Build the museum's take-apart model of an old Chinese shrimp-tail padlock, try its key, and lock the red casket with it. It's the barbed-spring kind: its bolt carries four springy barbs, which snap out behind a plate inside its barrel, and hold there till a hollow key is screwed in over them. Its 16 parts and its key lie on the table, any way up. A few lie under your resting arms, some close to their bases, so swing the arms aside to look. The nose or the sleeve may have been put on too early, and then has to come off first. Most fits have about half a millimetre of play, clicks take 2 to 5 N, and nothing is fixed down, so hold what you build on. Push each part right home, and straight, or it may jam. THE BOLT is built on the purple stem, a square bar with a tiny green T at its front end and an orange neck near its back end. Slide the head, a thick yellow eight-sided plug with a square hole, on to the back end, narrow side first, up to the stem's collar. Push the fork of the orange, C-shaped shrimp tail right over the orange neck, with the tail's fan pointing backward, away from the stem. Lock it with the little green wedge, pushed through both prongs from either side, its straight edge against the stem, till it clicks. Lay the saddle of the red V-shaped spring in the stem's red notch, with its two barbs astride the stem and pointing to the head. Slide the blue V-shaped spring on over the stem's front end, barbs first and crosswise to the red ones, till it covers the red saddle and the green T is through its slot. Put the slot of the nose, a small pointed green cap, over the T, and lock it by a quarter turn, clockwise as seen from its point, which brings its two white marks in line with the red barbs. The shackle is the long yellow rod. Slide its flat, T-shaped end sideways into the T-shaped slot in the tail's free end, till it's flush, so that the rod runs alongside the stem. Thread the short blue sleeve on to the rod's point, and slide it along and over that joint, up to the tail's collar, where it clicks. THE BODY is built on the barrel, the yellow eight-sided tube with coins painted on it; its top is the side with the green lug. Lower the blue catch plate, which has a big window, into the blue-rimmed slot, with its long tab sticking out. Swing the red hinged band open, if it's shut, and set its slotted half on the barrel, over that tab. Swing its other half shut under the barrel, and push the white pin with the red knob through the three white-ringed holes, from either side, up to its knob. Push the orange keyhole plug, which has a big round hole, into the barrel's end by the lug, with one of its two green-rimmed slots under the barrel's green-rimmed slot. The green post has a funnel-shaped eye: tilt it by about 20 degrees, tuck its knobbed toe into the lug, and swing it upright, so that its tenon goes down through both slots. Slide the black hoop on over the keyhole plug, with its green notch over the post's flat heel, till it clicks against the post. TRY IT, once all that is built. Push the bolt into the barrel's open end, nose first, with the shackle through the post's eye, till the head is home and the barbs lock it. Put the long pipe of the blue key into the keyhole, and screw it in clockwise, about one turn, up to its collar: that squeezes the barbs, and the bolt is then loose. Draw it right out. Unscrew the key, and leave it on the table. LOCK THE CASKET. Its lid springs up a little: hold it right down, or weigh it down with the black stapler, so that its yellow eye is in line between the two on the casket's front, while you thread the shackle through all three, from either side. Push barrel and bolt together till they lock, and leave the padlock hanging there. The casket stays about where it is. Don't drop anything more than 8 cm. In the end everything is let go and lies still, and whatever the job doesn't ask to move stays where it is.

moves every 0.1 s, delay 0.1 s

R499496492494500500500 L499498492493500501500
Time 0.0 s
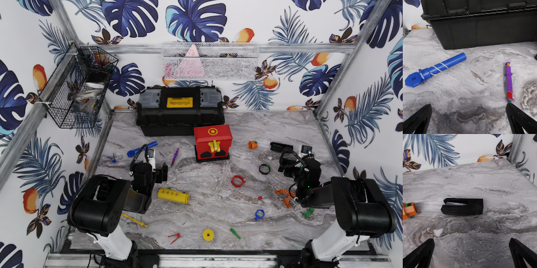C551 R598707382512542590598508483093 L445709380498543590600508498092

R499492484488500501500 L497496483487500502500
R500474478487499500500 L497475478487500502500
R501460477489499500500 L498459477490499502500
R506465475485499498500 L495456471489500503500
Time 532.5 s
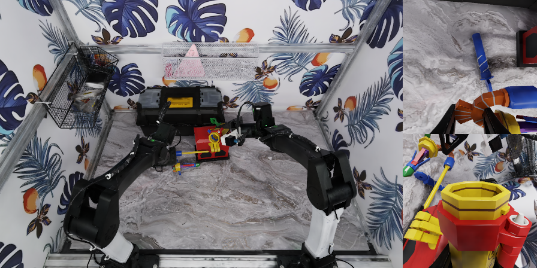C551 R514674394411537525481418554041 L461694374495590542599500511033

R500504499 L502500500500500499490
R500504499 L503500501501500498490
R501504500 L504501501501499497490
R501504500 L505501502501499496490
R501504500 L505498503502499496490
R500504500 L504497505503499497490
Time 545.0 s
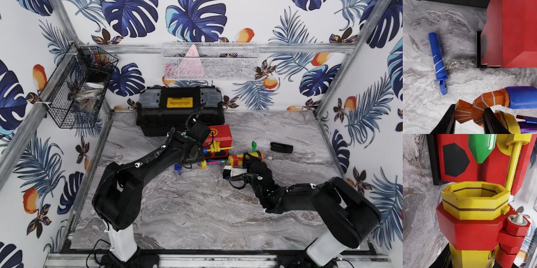C551 R543697379487535593493406534041 L487694377498590543599497512033

R485499500
R484499499
R485501499
R487502499
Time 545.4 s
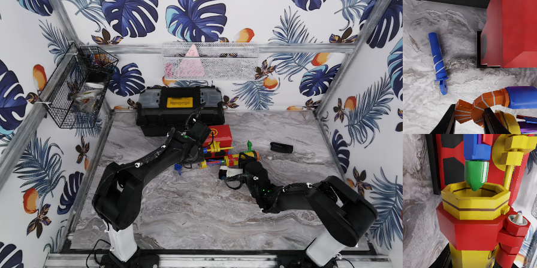C551 R539697379484534593492406534041 L487694377498590543599497512033

R487501499499503501490
R488501499499503501490
R489501498499503501490
R489501499499503501490
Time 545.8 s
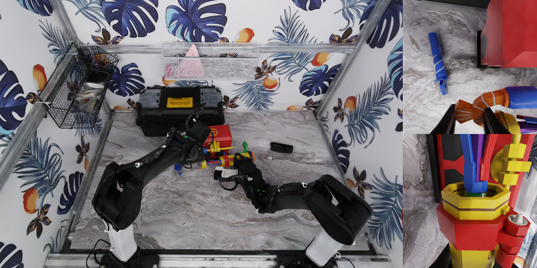C551 R534697378484535593493406534041 L487694377498590543599497512033

R489501498499503500490
R489501499
R489501498
R494502499
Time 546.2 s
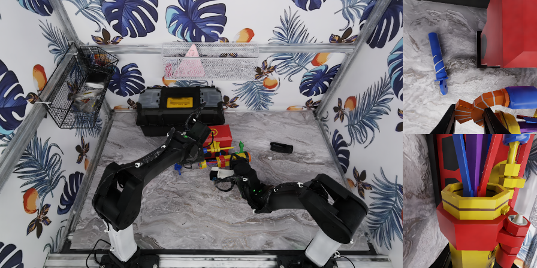C551 R530697378484535592493406534041 L487694377498590543599497512033

R494502499499503500490
R494502499499503501490
R493501499
R492501499
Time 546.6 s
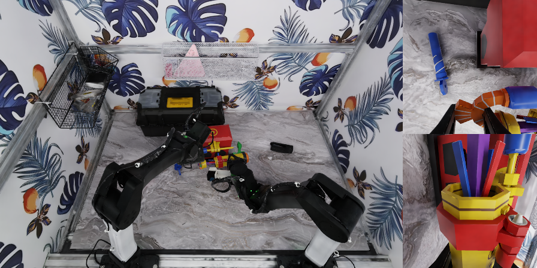C551 R528697377484535592493406534041 L487694377498590543599497512033

R492501499
R492501499
R495501499
R498501500
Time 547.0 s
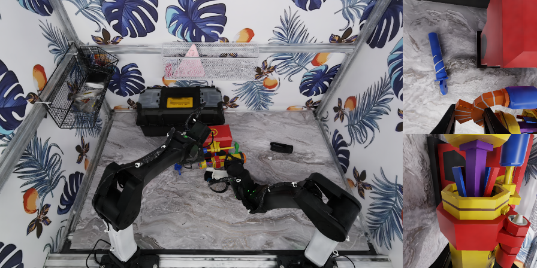C551 R525697377484535592493406534041 L487694377498590543599497512033

hold
hold
R498500499
R496500498501503500490
R495500497501503500490
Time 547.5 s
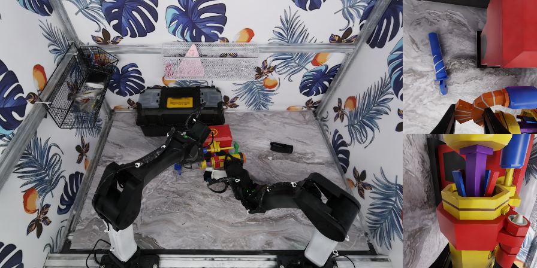C551 R525697377485535593493406534041 L487694377498590543599497512033

R495500498
R496499500
R497498501
R496499500
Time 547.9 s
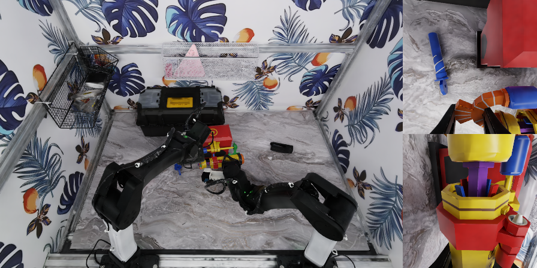C551 R523697376486534593493406534041 L487694377498590543599497512033

R494500499
R492500498
R492500498
R495501499
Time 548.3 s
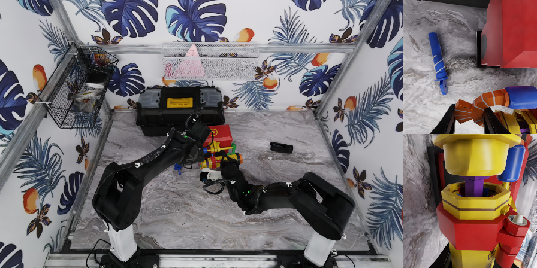C551 R522697376486534593494406533041 L486694377498590543599497512033

R496501499
R497500499
R497500498
R497500498
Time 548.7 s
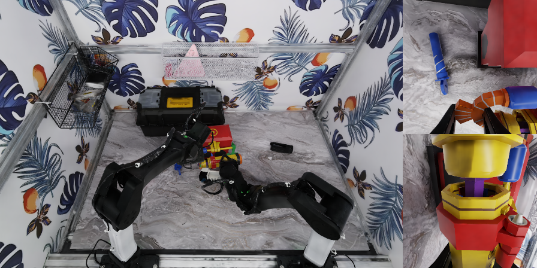C551 R522697376487534593494406533041 L486694377497590543599497512033

R497500499
R497500499
R497500499
R497500499
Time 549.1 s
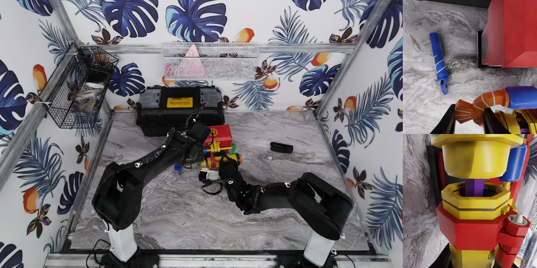C551 R521697376488534593494406534041 L486694377497590543599497512033

R497500500
R497500500
R498500500
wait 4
R497500499501499500490
R494500499502498500490
R493500499
R494499499
